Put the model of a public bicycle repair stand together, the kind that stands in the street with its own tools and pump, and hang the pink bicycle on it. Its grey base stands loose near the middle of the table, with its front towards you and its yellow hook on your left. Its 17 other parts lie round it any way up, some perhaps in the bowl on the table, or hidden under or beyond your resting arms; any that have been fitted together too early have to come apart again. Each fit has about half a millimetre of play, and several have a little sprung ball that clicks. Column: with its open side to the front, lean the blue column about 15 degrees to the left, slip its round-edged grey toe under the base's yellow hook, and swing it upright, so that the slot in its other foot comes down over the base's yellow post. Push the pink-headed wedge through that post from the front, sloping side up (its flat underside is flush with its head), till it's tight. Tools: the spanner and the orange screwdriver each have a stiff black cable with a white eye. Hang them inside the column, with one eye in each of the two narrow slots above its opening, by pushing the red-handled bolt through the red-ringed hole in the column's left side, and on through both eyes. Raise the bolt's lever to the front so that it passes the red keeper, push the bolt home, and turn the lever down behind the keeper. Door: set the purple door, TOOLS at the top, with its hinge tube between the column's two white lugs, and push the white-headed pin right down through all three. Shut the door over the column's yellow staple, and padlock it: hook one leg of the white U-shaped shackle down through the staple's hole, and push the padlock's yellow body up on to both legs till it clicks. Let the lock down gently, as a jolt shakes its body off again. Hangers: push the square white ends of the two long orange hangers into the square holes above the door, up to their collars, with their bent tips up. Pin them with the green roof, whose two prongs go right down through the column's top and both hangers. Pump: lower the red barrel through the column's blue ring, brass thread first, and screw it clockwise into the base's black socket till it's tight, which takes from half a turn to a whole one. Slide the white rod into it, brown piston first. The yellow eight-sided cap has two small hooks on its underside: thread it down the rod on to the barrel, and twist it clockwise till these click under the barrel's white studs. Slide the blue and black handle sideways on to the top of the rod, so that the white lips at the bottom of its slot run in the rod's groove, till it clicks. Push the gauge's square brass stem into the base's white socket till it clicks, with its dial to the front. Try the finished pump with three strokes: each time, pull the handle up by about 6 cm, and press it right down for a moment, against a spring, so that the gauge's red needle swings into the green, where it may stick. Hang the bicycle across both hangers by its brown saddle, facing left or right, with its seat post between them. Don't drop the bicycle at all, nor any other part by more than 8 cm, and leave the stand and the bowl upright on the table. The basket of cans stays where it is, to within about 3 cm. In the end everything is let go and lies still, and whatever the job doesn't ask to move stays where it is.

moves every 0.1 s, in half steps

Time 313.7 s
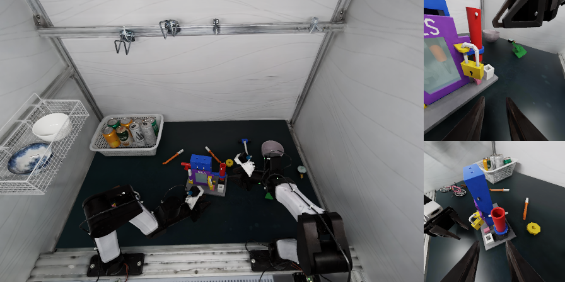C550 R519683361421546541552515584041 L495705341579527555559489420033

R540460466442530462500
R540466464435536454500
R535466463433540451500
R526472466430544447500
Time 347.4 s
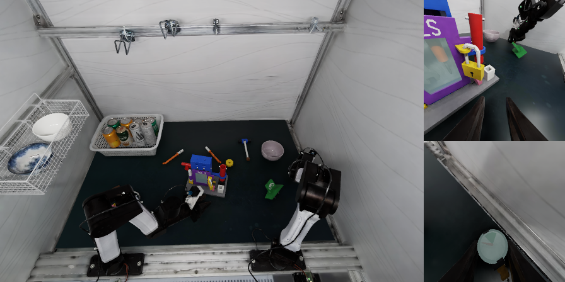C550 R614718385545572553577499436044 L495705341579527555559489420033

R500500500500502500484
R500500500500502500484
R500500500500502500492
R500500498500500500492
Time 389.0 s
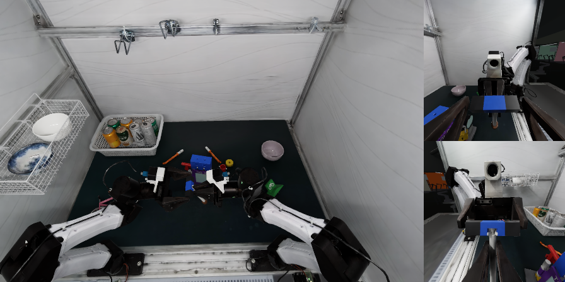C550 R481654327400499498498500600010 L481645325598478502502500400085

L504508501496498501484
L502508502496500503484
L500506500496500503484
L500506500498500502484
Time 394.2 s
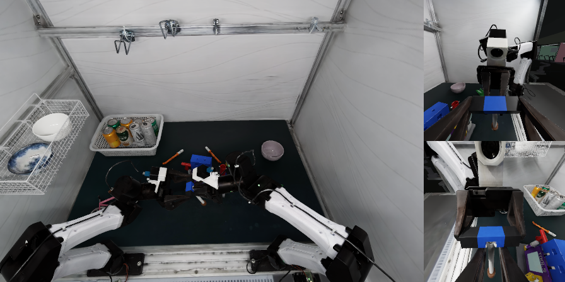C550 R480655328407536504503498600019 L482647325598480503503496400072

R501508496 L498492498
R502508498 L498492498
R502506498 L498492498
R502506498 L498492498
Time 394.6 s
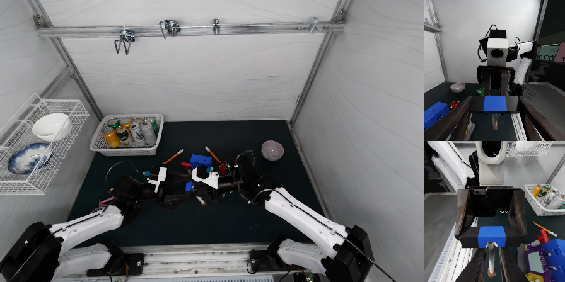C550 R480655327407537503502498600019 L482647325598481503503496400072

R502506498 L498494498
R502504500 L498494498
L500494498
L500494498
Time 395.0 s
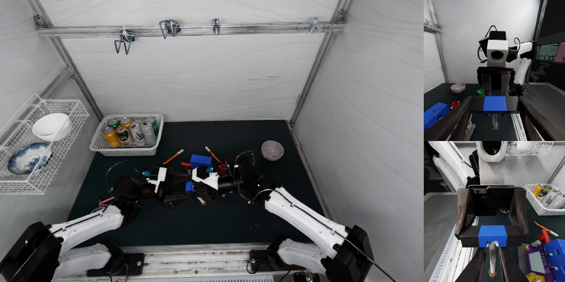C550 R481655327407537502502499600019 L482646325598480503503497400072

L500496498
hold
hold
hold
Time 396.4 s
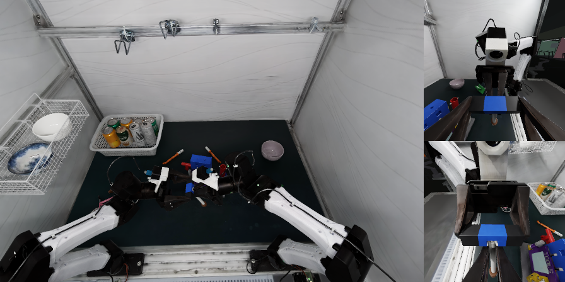C550 R481656326407538500500501600009 L481647324599488502502496400072

R525492505 L476502503
R527492506 L474506504502498502490
R521492503502502500491 L478508501
R514486500 L484514498
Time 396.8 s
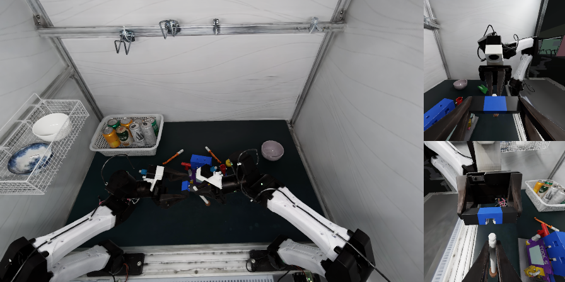C550 R484656327408539502503502600009 L478645325599487503503499400072

R510482497506500503491 L490520499
R506482497506500503491 L494524499495500505490
R504480499506500503491 L494524499495500505490
R504482499505500503491 L494524499495500505490
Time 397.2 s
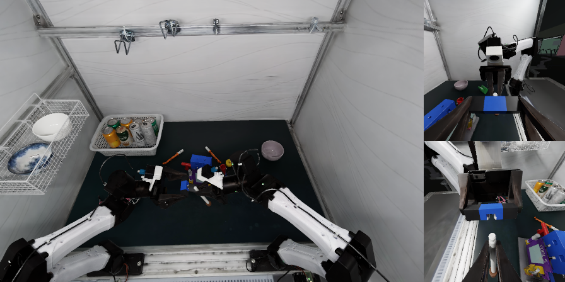C550 R485656327408539502503502600009 L478645325599487503503500400072

R504482499505500503491 L494526499493500505490
R502482502505500503491 L496522501495500505490
R500484502505500503491 L498514500
R500488502 L500508500
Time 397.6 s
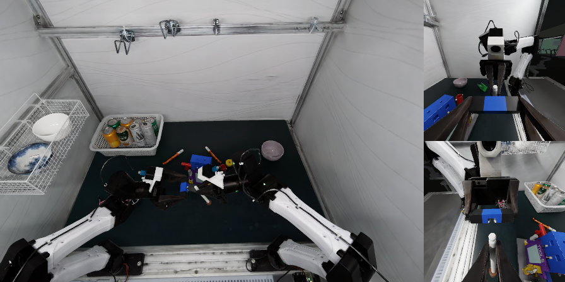C550 R485654327408538503503500600009 L477647325599489503503498400071

R500496500 L500504500
hold
hold
hold
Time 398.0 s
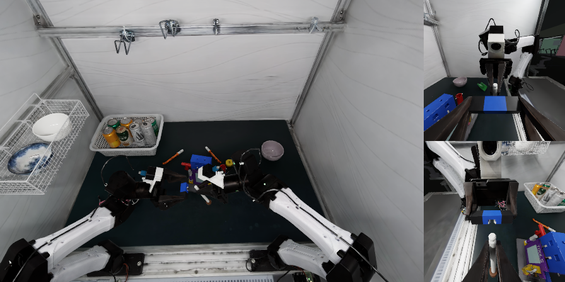C550 R485654327408538503503500600009 L477648325599489503503498400071

hold
R502486512503502508491
R506474525506506513491
R520458556509518521491 L499502508498496500490
R531446577510526527491 L500502516496490501490
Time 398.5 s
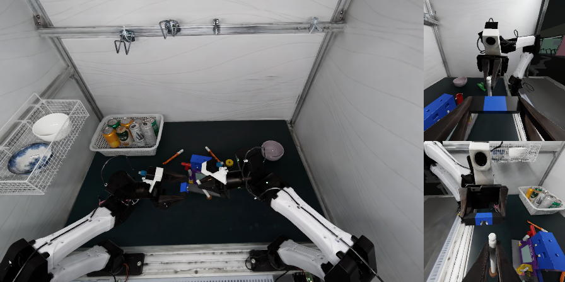C550 R488650333406532509509497600009 L477648325599490503503498400071

R548438600512536531491 L504518532490478503490
R558436613515542534491 L510532545482466504490
R563448619515544534491 L518560558473450512490
R565458618515544534491 L525584565466440517490
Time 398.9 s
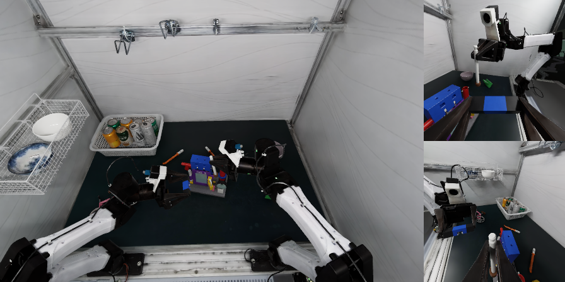C550 R498640351407515534533491594009 L479653330598494518518490402071

R560488611510540529491 L532608570465430527490
R555516604504536526491 L532626574464424535490
R542542583497530519491 L538636570470424547490
R533554566494524513491 L539632565479426551490
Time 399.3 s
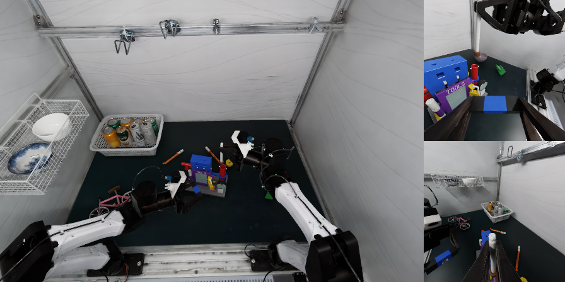C550 R506643365412505548548495588009 L487674335588519544547481414071

R520550542495518509491 L542604559488436548490
R514548528495514507491 L546572554499446538490
R509538519495510505491 L537538545504460526490
R508532517494508503491 L529522534506470515490
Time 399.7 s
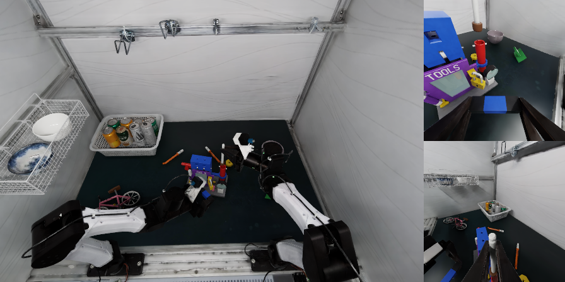C550 R508648368414504551551497586009 L494689340570540559567492426071

R508524515496508503491 L516504526505480507490
R508524511496508501491 L513492518504486499490
R505524509494508501491 L510486513504490497490
R506524511494508501491 L511486509501494496490
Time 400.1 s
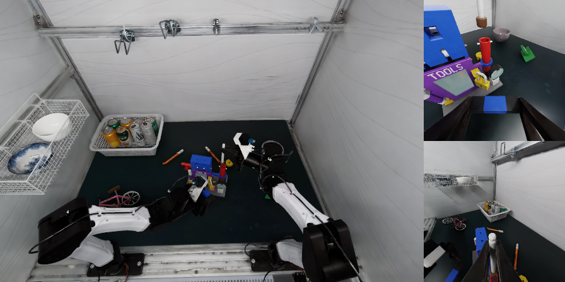C550 R508648369414503551551497586009 L494690342565542563571496430071

R506524511494508501491 L513486506501496496490
R506524511494508501491 L515486504501496494490
R503522510494506501491 L513488504
R503512508496504501491 L508494503
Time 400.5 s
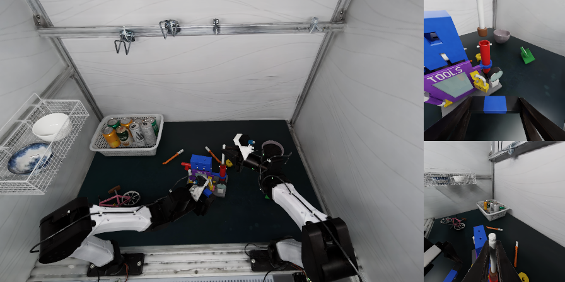C550 R508651370415505553553499585009 L496689342565541564572495431071

R501504504 L505496503
L504492501
L504492501
L504494499
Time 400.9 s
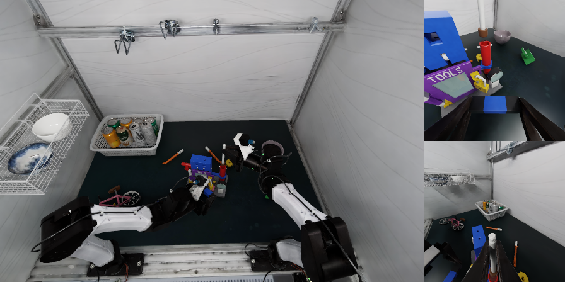C550 R509651370416504554554499584009 L496689343565540565572494431071

L502496500
hold
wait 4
R500502498502500500491
R500510498
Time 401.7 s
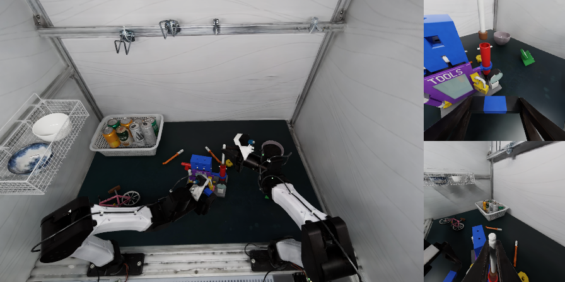C550 R509651370416505554554499584009 L496688343565539565572494431071

R502518498500500498491
R502516498
R500512500
R500504500
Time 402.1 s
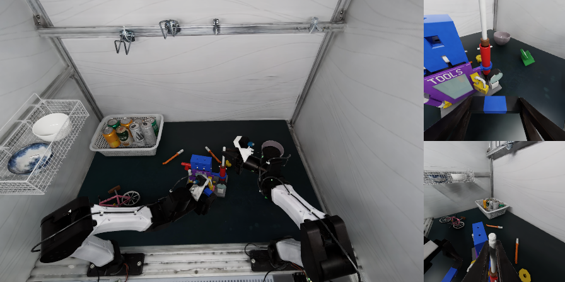C550 R509654370416506554554501584009 L496688343565539565572494431071

hold
R500496500
R500496498
hold
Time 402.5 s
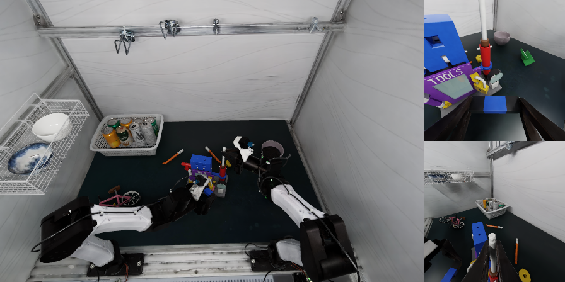C550 R509655370416506554554500584009 L496688343565539565572494431071

hold
hold
hold
hold
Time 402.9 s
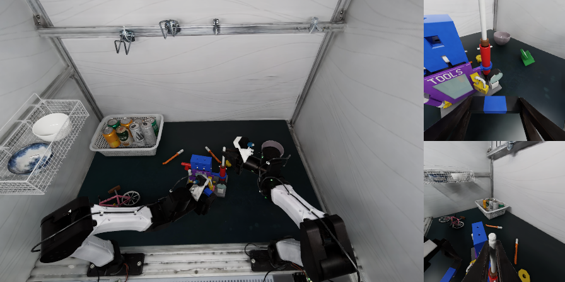C550 R509654370416505554554499584009 L496688343565539565572494431071

hold
R500496500
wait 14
R500498502502500502491
R500502502
R500508500
R500512500500500500491
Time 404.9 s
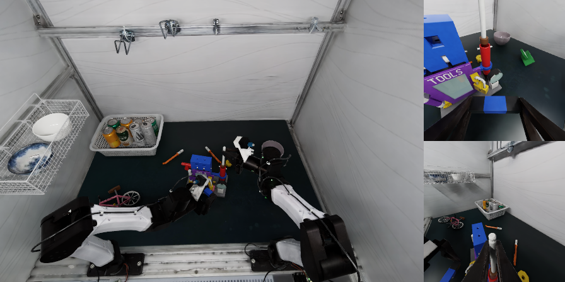C550 R509653370416504554554498584009 L496688343565539565572494431071

R500518502
R500522502
R500522502
R500522502
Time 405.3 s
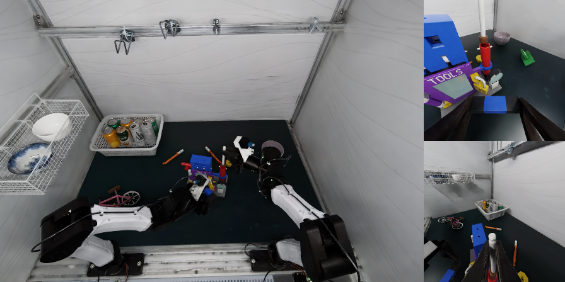C550 R509653370416503554554497584009 L496688343565539565572494431071

R500524500494500499491
R500524500494500499491
R500520502
R500514502
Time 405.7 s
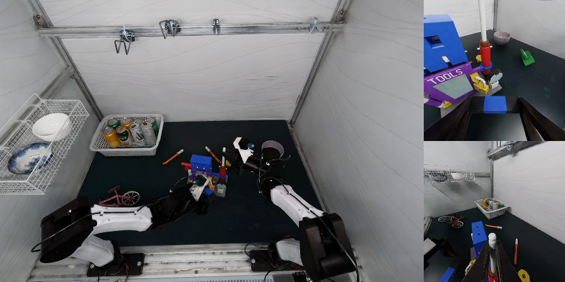C550 R509655370416505554554499584009 L496688343565539565572494431071

R500506500
hold
hold
hold
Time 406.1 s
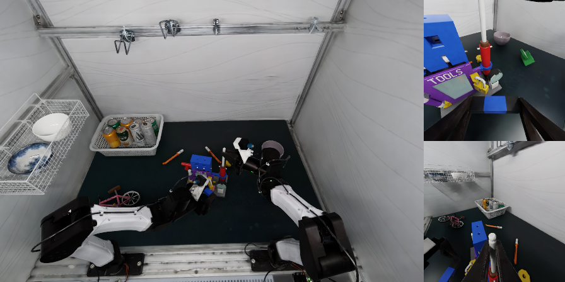C550 R509656370416505554554499584009 L496688343565539565572494431071

R500498500504502501491
R500496500510502503491
R500508502510500503491
R501520504510502503491
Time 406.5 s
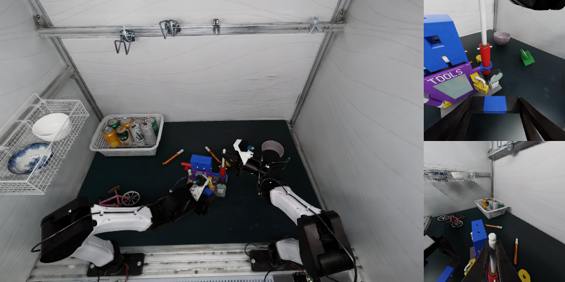C550 R509657369416504554554498584009 L496688343565539565572494431071

R501532504508502503491
R501534504510502503491
R501534504510502503491
R501532504510500503491
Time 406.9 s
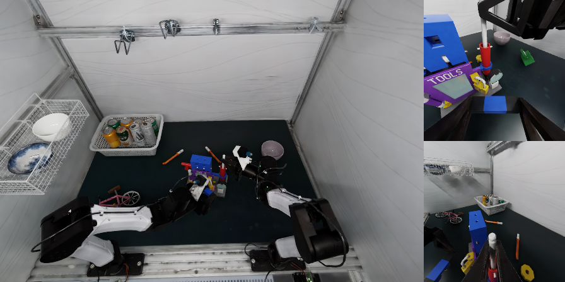C550 R509667370416504554554499584009 L496688343565539565572494431071

R500536502506500501491
R500542502504500501491
R500536502502500500491
R500530500500500500491
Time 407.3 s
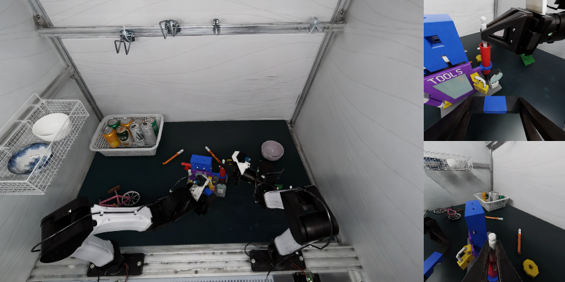C550 R509676370416505554554500584009 L496688343565540565572494431071

R500512500
R500504500
hold
hold
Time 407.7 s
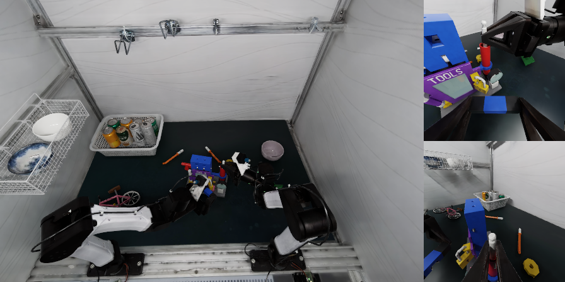C550 R509677370416505554554499584009 L496688343565540565572494431071

hold
R498500498500500500516
R496500499500500500516
R501500494500498500513
R509502491498498498500
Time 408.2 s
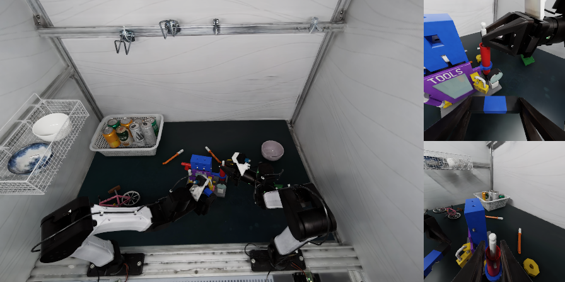C550 R509678370416505554554500584024 L496688343565540565572494431071

R524514485494500497500
R536520483489504495500
R560534480481514493500
R572544480472522490500
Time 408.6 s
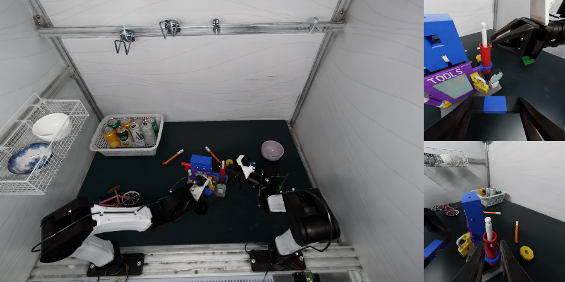C550 R516681368420510559559503581024 L496688343565540565572494431071

R583556489466532487538
R586564496461538483538
R577576514452538476519
R566586525446536471500
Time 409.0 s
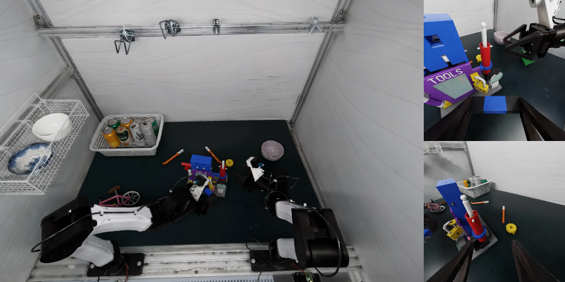C550 R529688368433526569573509567061 L496688343565540565572494431071

R540588541440526462500
R523582549437518456500
R505578550436508446500
R492574542433500441500
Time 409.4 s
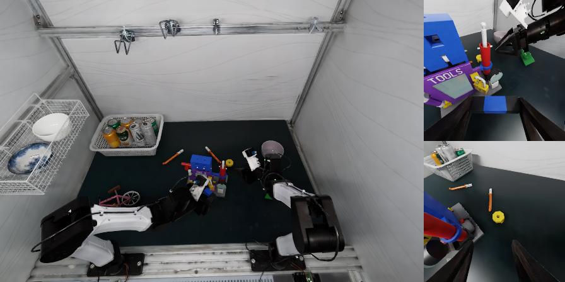C550 R531697379447556564581510558061 L496688343565540565572494431071

R485562538439496440500
R483552537445494441500
R482546531457494449500
R482542529466494458500
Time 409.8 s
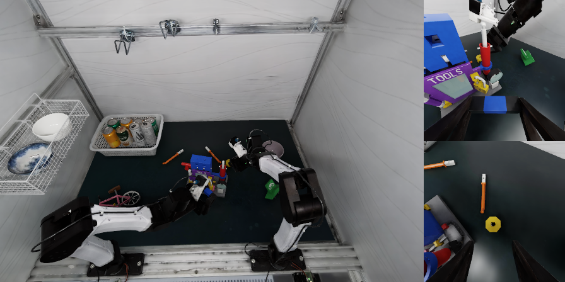C550 R526701390461577550580502560061 L496688343565540565572494431071

R490538514474496469500
R493534505481496478500
R497524494486498488500
R497516492489498493500
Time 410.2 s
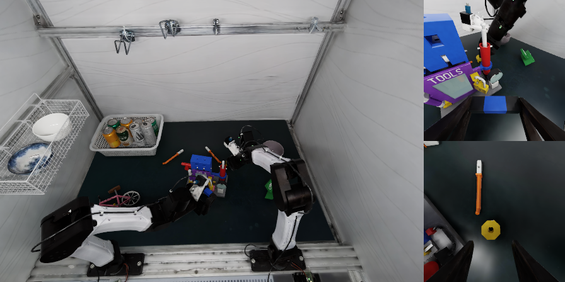C550 R525708393470586542579498561061 L496688343565540565572494431071

R497506492493498495500
R495498495495498497500
R495496497
R495496495
